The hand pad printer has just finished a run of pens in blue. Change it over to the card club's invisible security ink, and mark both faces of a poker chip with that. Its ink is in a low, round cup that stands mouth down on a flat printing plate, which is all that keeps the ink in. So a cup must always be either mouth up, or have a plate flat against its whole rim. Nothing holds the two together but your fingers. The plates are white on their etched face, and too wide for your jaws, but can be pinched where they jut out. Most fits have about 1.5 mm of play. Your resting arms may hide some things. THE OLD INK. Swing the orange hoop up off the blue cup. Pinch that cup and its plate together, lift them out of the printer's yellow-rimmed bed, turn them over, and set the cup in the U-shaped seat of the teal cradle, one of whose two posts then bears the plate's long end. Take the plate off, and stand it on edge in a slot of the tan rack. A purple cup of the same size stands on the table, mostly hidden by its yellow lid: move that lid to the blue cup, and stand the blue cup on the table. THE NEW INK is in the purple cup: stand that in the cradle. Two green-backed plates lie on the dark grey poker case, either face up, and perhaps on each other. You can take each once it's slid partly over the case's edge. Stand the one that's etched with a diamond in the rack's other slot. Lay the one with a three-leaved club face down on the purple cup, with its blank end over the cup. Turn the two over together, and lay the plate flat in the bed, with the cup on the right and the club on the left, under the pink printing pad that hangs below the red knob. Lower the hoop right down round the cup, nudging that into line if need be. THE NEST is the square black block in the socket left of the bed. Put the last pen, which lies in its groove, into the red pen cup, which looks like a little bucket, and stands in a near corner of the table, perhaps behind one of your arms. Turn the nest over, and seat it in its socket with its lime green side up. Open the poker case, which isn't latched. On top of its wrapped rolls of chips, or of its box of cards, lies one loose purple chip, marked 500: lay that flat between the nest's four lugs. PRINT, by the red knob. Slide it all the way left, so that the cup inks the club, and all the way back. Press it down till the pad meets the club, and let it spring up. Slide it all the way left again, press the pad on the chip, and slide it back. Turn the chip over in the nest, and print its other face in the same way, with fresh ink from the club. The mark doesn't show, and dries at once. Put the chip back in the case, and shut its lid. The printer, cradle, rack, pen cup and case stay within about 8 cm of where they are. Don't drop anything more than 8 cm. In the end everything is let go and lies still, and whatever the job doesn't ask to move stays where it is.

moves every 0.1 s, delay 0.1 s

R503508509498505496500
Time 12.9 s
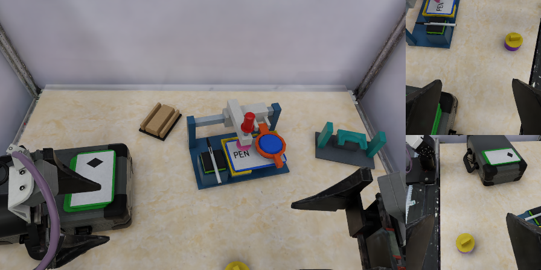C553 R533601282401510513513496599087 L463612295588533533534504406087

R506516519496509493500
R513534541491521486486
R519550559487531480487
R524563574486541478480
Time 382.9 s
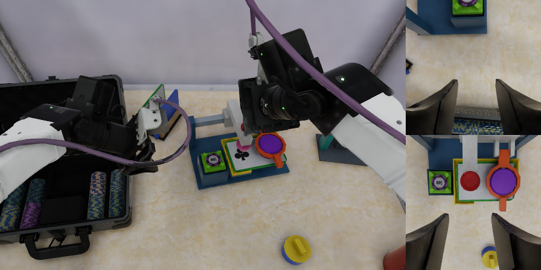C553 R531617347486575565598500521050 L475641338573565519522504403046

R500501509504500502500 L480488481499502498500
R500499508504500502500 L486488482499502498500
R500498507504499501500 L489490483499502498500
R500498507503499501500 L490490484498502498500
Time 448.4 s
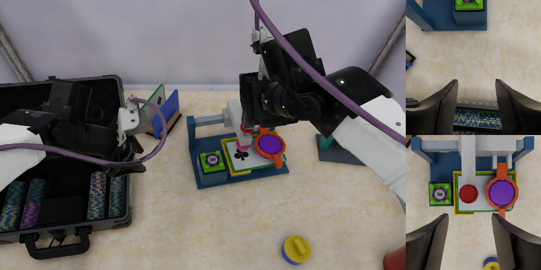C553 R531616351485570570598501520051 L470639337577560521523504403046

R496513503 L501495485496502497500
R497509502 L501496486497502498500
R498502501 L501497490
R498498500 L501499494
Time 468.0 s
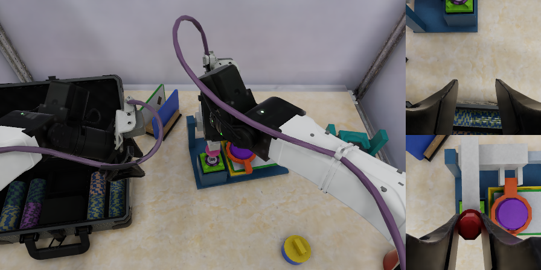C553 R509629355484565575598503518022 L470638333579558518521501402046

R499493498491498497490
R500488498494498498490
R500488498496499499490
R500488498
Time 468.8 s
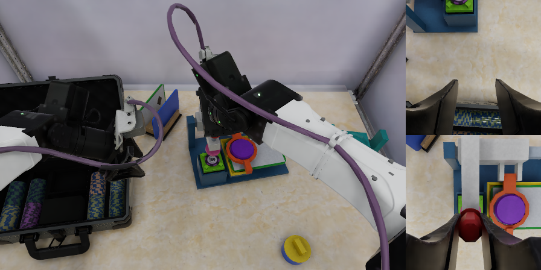C553 R509629355486571569598501520022 L470638333579558518521501402046

R524491503
R538493505
R546495506
R552496507
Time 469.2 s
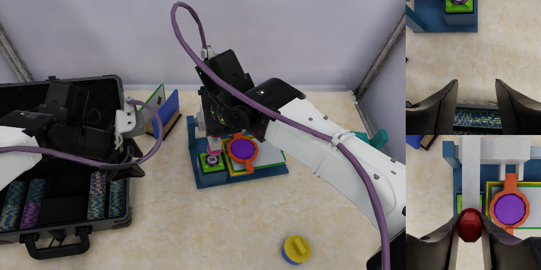C553 R512629355484572568598502521022 L470638333579558518521501402046

R547497506
R532497503
R527497502
R525498502
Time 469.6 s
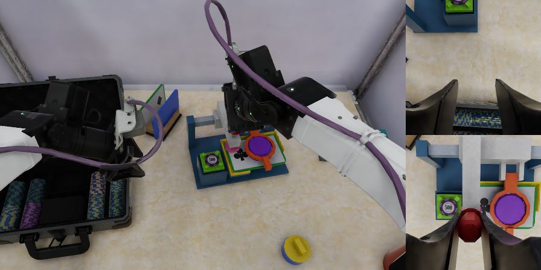C553 R522629357484572568598502521022 L470638333579558518521501402046

R526499502
R526499502
R524499502
R522500501
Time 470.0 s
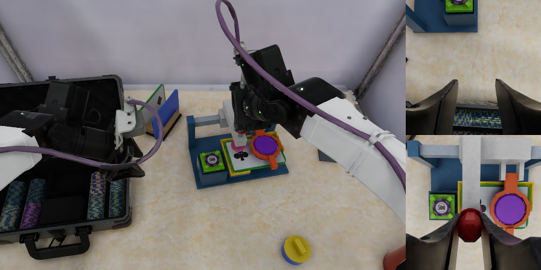C553 R526629358484572568598502521022 L470638333579558518521501402046

R520500501
R517500500
R514501500
R510500499
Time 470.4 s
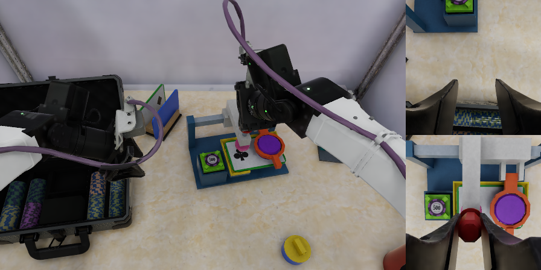C553 R528629359484572568598502521022 L470638333579558518521501402046

R508500499
R508500499
R508500499
R508500499
R508500499
R508500499
R507501499
R506501499
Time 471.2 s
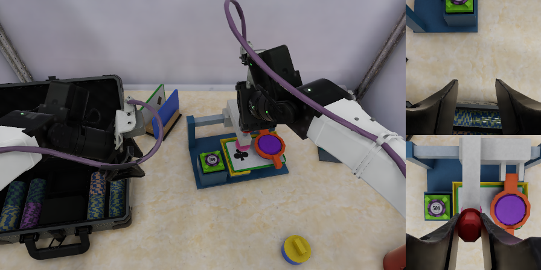C553 R528629359484571569598503521022 L470638333579558518521501402046

R506500499
R506501499
R506501498
R505501498
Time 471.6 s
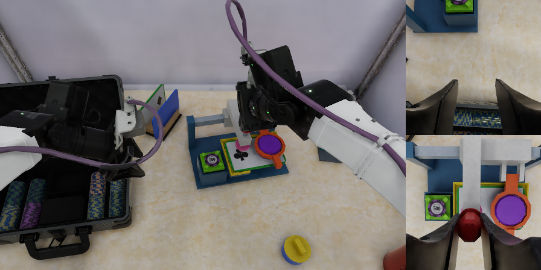C553 R528629359483571569598503521022 L470638333579558518521501402046

R505501498
R505501498
R505501498
R505501498
R505501498
R505501498
R505501498
R504501498
R504501498
R504500498
R504501498
R504500498499501498506
R504500498
R503500498499501498514
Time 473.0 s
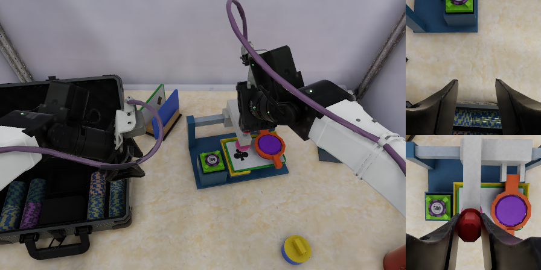C553 R528629359482571569598503522022 L470638333579558518521501402046

R503499499499502498509
R502500499499502498520
R497507498497501497511
R496511499496501496522
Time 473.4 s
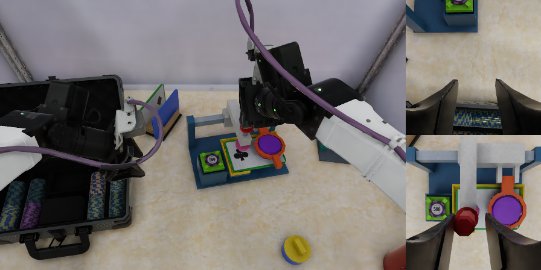C553 R530625359483568571598504520039 L470638333579558518521501402046

R492514497495499497514
R490515496495499497514
R487520493493497497506
R486517489492497497500
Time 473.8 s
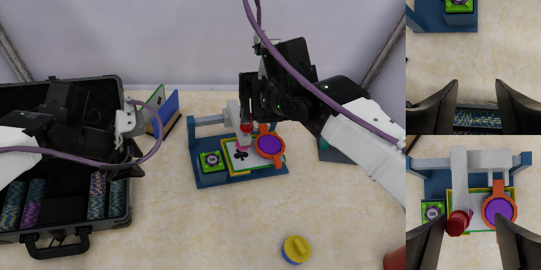C553 R533622360486566574599503516060 L470638333579558518521501402046

R488513486492497498500
R490501477492497498500
R492491468492497498500
R501480457493496498500 L510502504
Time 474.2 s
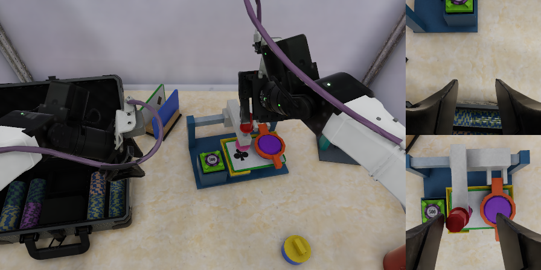C553 R533621359487568573599502517062 L470638333579558518521501402046

R509471451494495499500 L519504508500500501500
R528474443495492500496 L542508519500500502500
R540483439495488500500 L562512529500500503500
R549496436494484499493 L577512540501498503500
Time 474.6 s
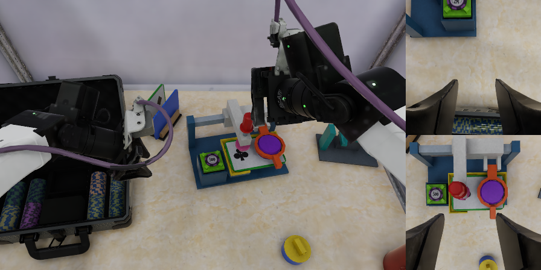C553 R538607347484565574598503519060 L477639335579559515520500402046

R556509435493481497500 L581512545502496502500
R550514438495478497494 L572512544503494501500
R544517441496476497500 L563512540503493500500
R528518453496477498500 L542514530503493500500
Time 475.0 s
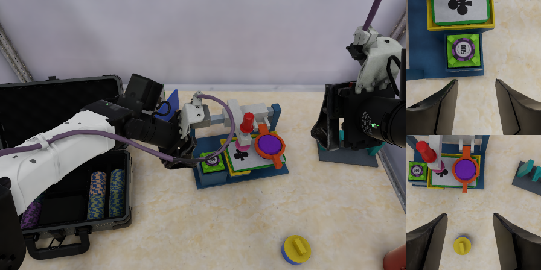C553 R561599329480560577597500525053 L501645345578561512517499401046

R513519465495478499500 L528515523503494500500
R494524481492480500500 L516512516503495500500
R485529492489483502500 L511508513503496499500
R482530497488487503500 L509502511504497499500
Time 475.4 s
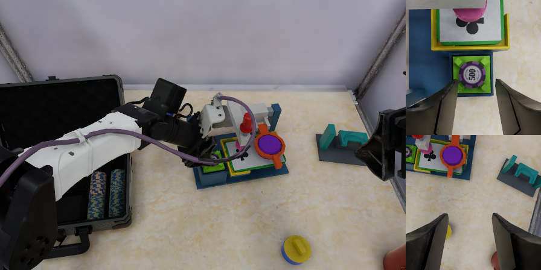C553 R572596319475556579594493534052 L509652349577563515520498402046

R485528499488490504500 L508498509504498499500
R487527500488492504500 L506498507503498499500
R488526500488493504500 L505499506503499499500
R490523499490495503500 L505499506503499499500
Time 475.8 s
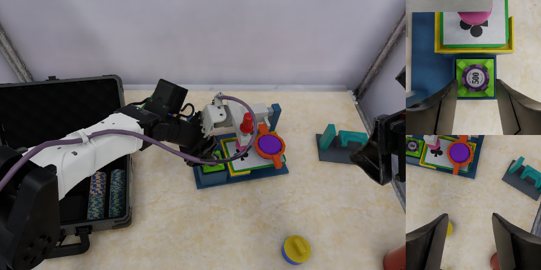C553 R570598319470558576591494540052 L510652350577562516521499402046

R493515498494497502500 L505499505
R495505497498498501500 L504500504
R498497498 L503501503
R499495499 L501501502
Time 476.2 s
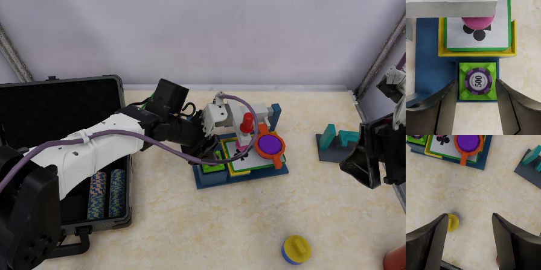C553 R568605319467564569590500543052 L511651352577561518522501402046

R500495500
R500496500
R500496501
R500497501
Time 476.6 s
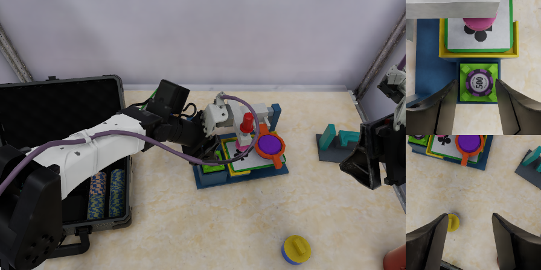C553 R568604318467564569590500543052 L511652352577561518522502402046

R500497501
R500497501
R500497501
R501497501
R501497501
R501497501
R501498501
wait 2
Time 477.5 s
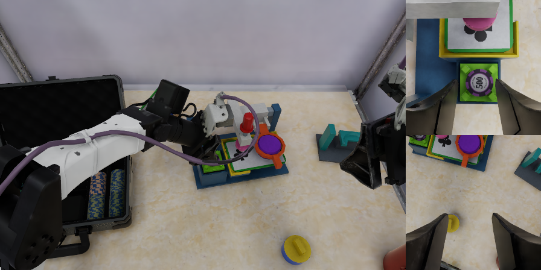C553 R568604318467563570590499544052 L511652352577561518522502402046

hold
L500501499
L501503499
L501506499
L501509498
L502512497
L501513496
L500517494498501501500
L500519493497501502500
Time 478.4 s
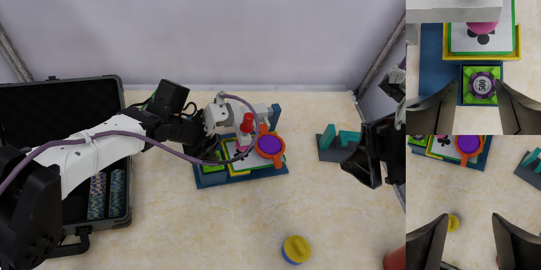C553 R568604318467563570590499543052 L512651353578560520522503403046

L500518493497501502500
L500518493497501502500
L500516493498501502500
L500515493
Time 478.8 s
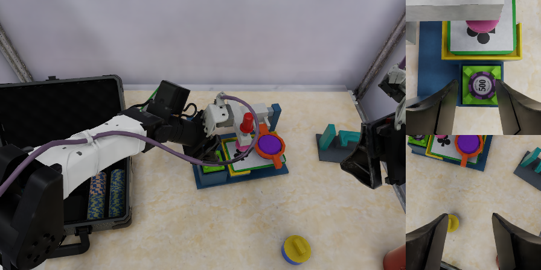C553 R568604318467563570590499543052 L512652353578560519522503403046

L500514493
L500510495
L500504499
hold
